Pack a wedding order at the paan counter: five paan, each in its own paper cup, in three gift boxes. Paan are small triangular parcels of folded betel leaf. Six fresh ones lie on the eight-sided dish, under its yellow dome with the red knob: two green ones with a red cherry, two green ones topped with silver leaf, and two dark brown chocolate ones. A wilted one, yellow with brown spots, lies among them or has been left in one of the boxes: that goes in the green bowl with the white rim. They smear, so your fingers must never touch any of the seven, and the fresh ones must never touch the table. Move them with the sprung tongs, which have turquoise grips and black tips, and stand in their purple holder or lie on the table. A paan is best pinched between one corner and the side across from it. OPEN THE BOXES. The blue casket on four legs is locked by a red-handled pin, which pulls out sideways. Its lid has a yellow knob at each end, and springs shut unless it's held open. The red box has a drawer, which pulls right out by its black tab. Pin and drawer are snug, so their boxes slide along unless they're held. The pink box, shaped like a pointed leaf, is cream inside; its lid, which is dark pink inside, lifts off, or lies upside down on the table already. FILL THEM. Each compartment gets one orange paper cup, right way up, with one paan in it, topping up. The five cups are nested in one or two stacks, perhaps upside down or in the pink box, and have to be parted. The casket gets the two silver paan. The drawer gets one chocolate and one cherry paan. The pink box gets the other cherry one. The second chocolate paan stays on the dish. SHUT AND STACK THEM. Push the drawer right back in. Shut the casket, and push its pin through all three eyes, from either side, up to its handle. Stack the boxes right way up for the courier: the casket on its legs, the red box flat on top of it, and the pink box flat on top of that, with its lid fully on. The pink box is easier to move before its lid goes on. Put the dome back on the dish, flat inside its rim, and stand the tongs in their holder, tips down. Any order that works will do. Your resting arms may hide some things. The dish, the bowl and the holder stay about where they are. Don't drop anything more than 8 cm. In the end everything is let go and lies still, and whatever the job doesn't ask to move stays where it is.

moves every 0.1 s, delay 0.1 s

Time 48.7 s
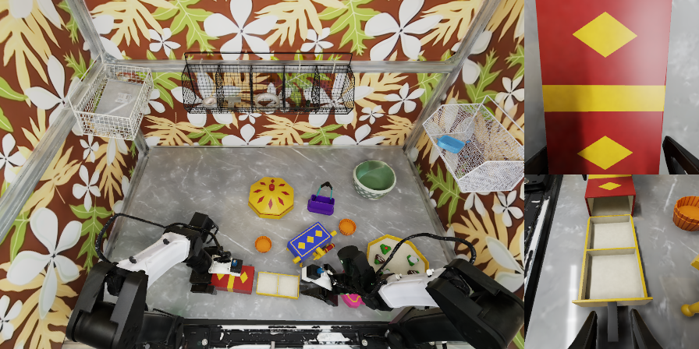C551 R527720312418557510514502599028 L465720319532594492488496401092

R504498497 L503491506503500497500
R506495497 L502482508504500497500
R508489499500499500500 L500479506503501497500
R509488501500498500500 L499478506503501497500
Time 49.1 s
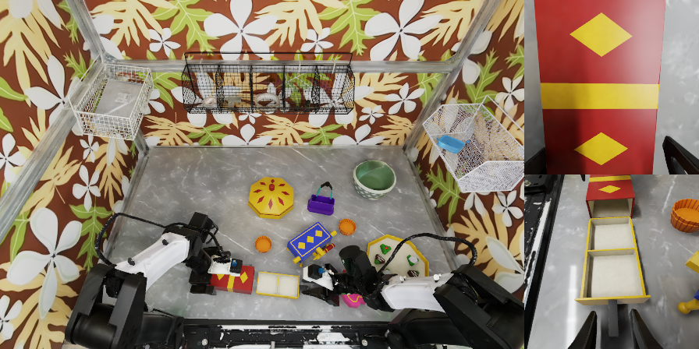C551 R528719312418556511514502599028 L465718318532594492489496401092

R512488498 L497478504501501498500
R514488495498497499500 L496476501
R517487494497499498500 L495472503501500498500
R520487494496500497500 L494471505501498498500
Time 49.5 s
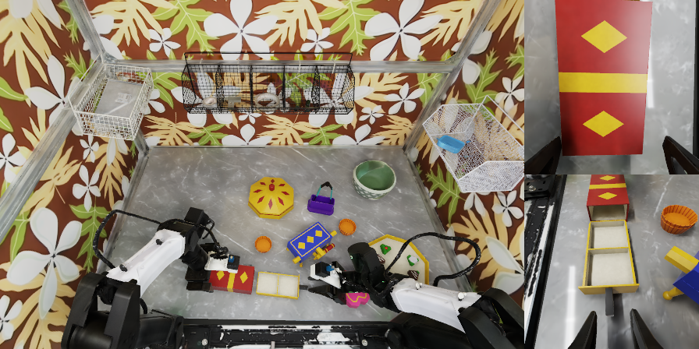C551 R532714312418556512515501599028 L463713319532594492490495401092

R527486494485511488500 L507473513499493503500
R532484494474521480500 L520476521497489507500
R536485491467527474500 L536481532495482512500
R541493487461531469500 L544487537494474515500
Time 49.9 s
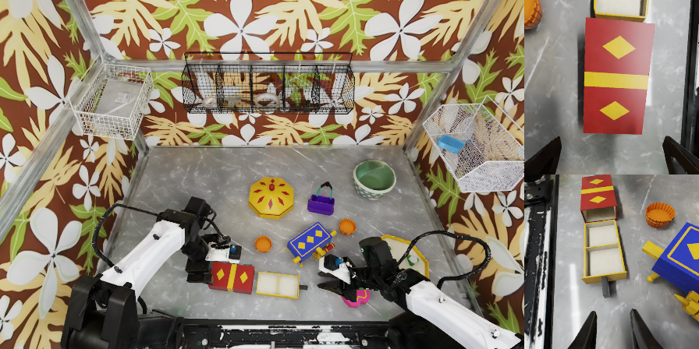C551 R539706313423562516525506597028 L466704323528596493495494400092

R546504483460534466540 L550495543496467517495
R549507482462536464540 L554500547499463518495
R551507485468538462540 L555509548503461517494
R551505487473538461524 L554517547506461516494
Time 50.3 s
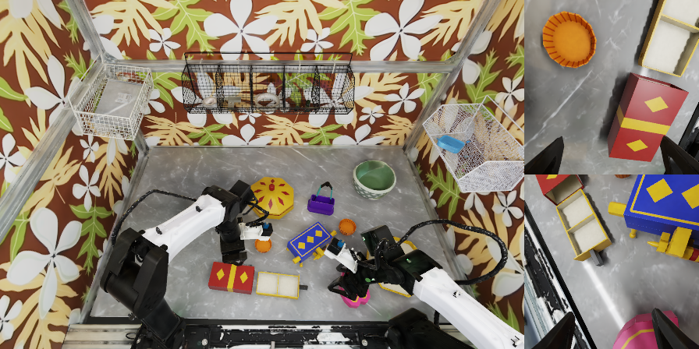C551 R549703312448585511557525578072 L483703335512599493520490402087

R550508491480538460514 L542519536506469512494
R550511494485538459500 L531518527505477508494
R540510496490530466500 L516510517504485504494
R531507500494523473500 L508503512504491501494
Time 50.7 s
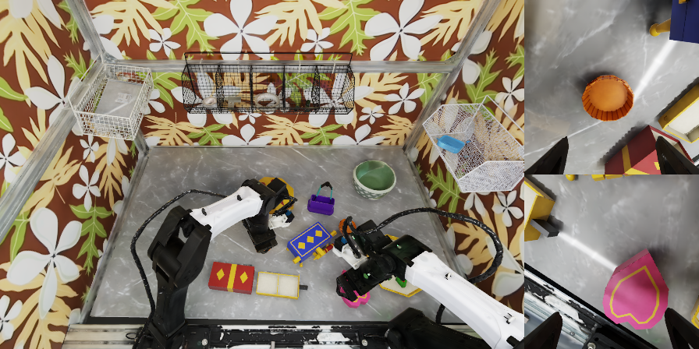C551 R560706308483599501586514550091 L496710344500600497545498411078

R520501503499514483500 L505500509503495500494
R512497504501508489500 L505500507503498499494
R508495504502505493500 L506500507502499499494
R506495503502503495500 L506500507502499498494
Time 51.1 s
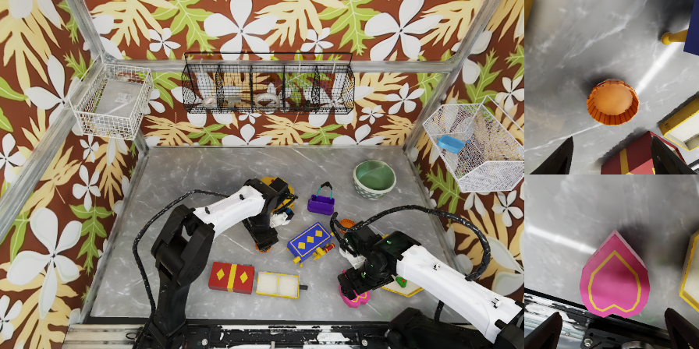C551 R565709308498600498593503537091 L496710345498600498551499414069

R505495502501502495500 L506500507502500498494
R505495502501501496500 L504502505502500499494
R504496502501500497500 L504502504501500499494
R503499501 L503501503501500499494
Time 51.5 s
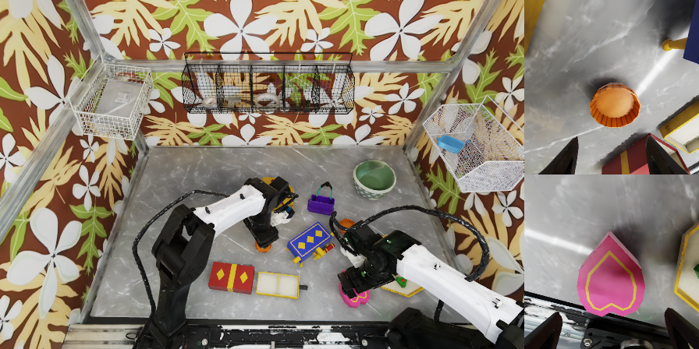C551 R566708309500600499594500535091 L497710347499600499551500414060

L502500502501500499494
L501500501501500500494
L501500500500500500494
L500500499500500500494
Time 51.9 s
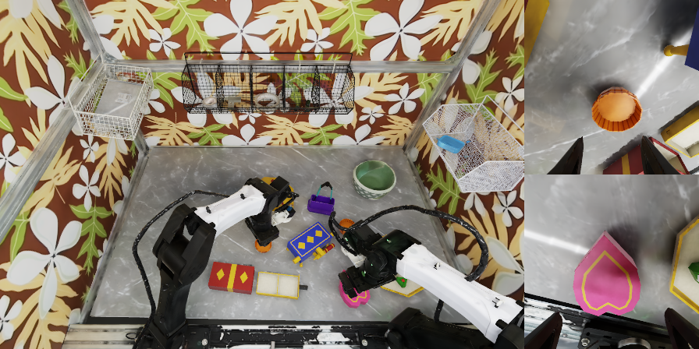C551 R567708309502600499594499535091 L498710347500600500551500414051

L500499499500500500494
L500500499500500500494
L500500499500500500494
L500500499500500500494
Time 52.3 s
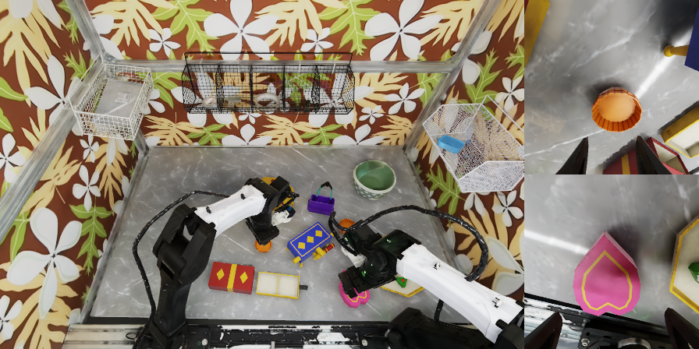C551 R567708309502600499594499535091 L498710347500600500551500414042

L499500499500500500494
L499500499500500500494
L499500499500500500494
L499500499500500500494
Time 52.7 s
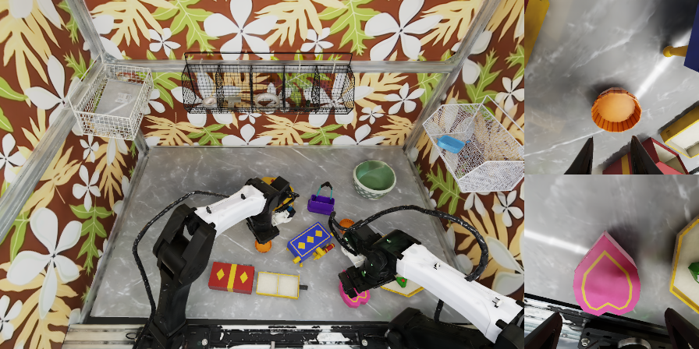C551 R567708309502600499594499535091 L498710347500600500551500414033

L499500499500500500494
L499500499500500500494
L499500499499500500495
hold
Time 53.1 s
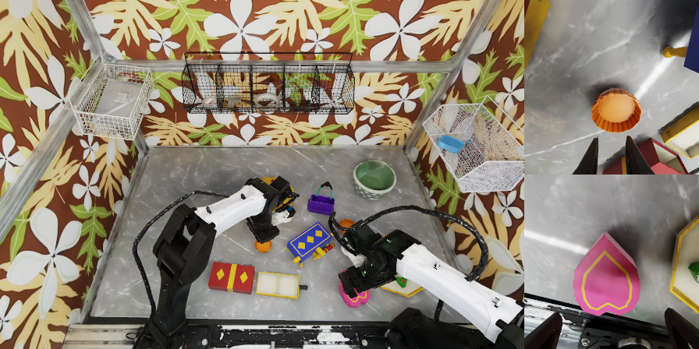C551 R567708309502600499594499535091 L498710347500600500551500414024

hold
hold
L502510500501502501500
L505520501502503500500
L505525500501503501500
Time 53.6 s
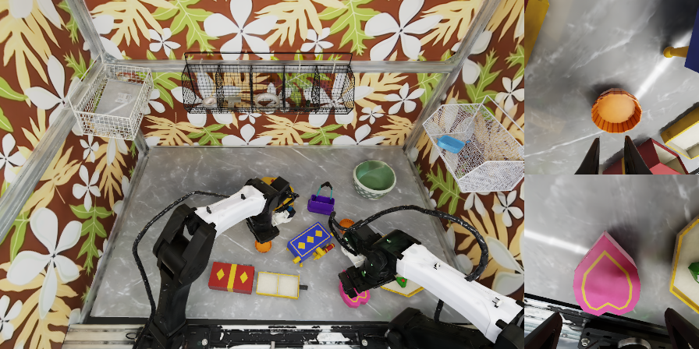C551 R567708309502600499594499535091 L498711347500600500551500414023

L506526501
L504524502
L501524500500501501500
L500517500
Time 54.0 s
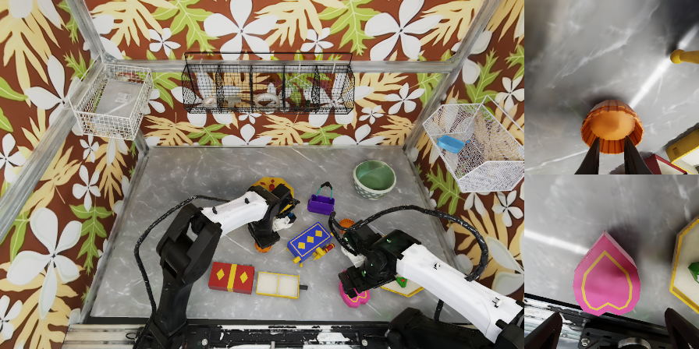C551 R567708309502600499594499535091 L499717346499600500550501413023

L502512501
L502508502
L502506501
L501506500
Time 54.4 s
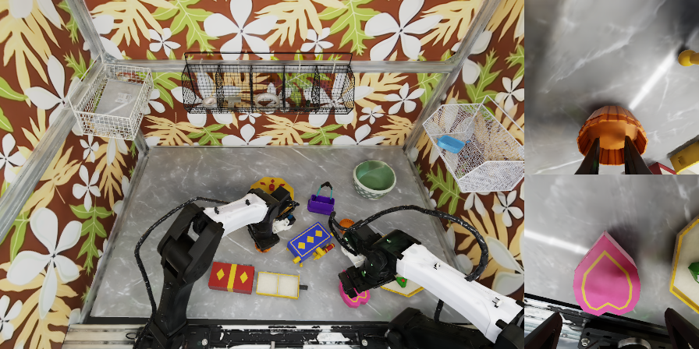C551 R567708309502600499594499535091 L499719346499600501550501413023

L501506500
L501506500
L500504500
L500502500500501500523
